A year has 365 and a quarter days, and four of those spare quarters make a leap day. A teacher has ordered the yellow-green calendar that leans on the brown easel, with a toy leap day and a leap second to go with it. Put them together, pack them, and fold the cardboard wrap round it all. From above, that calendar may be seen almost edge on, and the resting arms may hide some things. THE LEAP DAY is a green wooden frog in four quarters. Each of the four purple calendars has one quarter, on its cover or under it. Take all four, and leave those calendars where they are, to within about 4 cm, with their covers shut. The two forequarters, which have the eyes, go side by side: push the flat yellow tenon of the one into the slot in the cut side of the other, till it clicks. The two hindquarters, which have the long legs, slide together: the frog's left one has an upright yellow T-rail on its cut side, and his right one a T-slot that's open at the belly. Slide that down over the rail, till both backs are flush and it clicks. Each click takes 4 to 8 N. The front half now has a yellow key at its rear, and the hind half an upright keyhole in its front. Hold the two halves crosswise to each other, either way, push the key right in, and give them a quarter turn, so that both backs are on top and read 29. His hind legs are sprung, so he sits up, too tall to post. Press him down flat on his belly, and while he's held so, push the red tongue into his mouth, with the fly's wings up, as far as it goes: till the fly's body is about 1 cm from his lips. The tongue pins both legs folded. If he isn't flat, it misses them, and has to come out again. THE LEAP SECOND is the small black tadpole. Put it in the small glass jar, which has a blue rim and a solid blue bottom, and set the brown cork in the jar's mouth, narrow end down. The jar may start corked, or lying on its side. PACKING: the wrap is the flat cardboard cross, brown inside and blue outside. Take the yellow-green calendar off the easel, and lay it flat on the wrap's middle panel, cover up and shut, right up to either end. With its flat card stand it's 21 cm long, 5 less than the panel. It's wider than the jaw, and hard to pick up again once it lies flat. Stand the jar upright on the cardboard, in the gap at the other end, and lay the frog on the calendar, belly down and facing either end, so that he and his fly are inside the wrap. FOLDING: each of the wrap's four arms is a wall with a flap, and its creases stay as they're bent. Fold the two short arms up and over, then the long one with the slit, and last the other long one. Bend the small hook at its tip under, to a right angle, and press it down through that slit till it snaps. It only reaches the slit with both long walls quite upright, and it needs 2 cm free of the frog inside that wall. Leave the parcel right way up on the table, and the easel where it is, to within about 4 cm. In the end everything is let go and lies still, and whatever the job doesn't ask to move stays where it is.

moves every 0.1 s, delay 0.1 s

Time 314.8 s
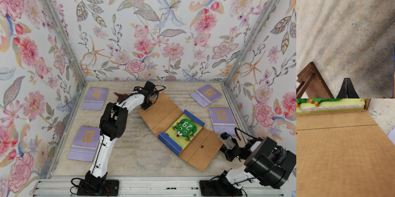C551 R603721336455573551576502565000 L492712411495587549560542432000

R500493507503501499500 L512469531515500493500
R502493505 L511473528514500494500
R502493505503500499500 L509478523512500495500
R502493505503500499500 L508480522511500495500
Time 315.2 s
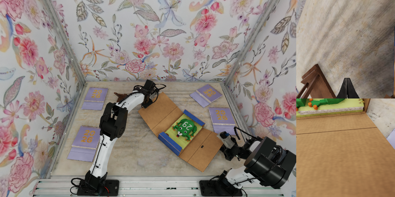C551 R602721337455573551577502564000 L493709413496586552561543433000

R502493505503500499500 L508480522511500495500
R502493505503500499500 L508480522511500495500
R502493505503500499500 L508480522511500495500
R502493505503500499500 L508480522511500495500
R502493505503500499500 L508482520510500495500
R502494505503500499500 L506486515508500496500
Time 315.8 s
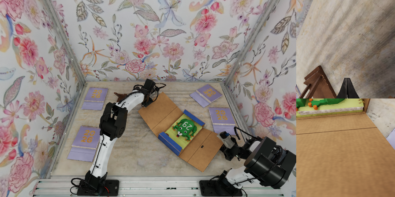C551 R602721337455573551577502564000 L493708415497584554561544434000

R501495504 L505491510506500497500
R501496503 L504494506504501498500
R501496503 L503495505504501499500
R501496503 L503496504503500499500
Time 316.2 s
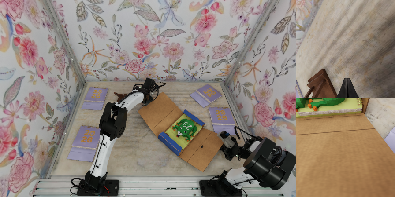C551 R603720338456573552577501564000 L494705418499582558562546437000

R501497503 L502496504
R501496503 L502496503
R501496503 L502496503
R501496503 L502496503
R501497503 L502496503
R501497503 L502496503
R501497503 L502496503
R501497503 L502497502
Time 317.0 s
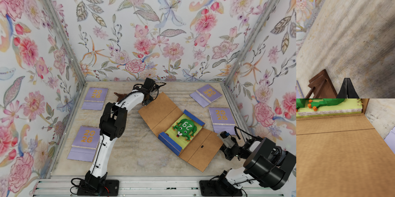C551 R603720338456573552577501564000 L494705418499581559562547437000

R501497503 L501498501
R501497503
R500497503
R500497502
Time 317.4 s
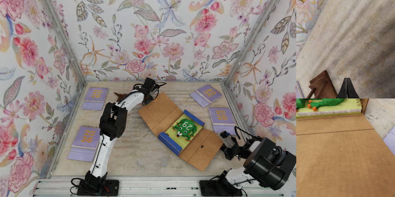C551 R603720338456573553577501564000 L494704419499580560562547438000

R500498501
R499498501
hold
hold
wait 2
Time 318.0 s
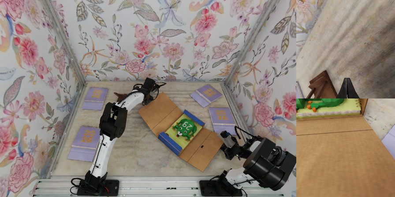C551 R603719338456573553577500564000 L494705419499580560562547438000

L501498500
L501498500
L501498500
L501498500
